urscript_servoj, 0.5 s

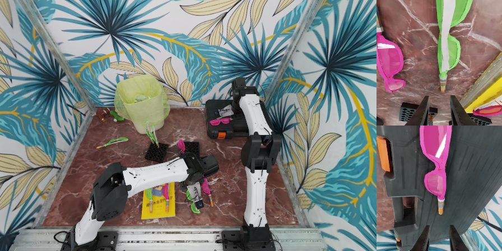R joints 0 136 140 -71 8 -102, 545 -326 150, 36 -15 -92, 92 21 32, 25. L joints -64 127 105 -64 -11 96, 218 -80 57, 17 3 -98, -33 94 -3, 30. Camera -33 -62 793, 62 -2 -79, -1 -100 1
servoj([0.0061, 2.3708, 2.4382, -1.2400, 0.1483, -1.7753]) # right
rq_move(186) # right
servoj([-1.1170, 2.2111, 1.8300, -1.1251, -0.1869, 1.6748]) # left
rq_move(172) # left

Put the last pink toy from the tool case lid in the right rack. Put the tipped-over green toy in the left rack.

servoj([-0.0020, 2.4120, 2.4731, -1.2691, 0.1303, -1.7943]) # right
rq_move(183) # right
servoj([-1.1191, 2.2128, 1.8465, -1.1723, -0.1931, 1.6889]) # left
rq_move(169) # left
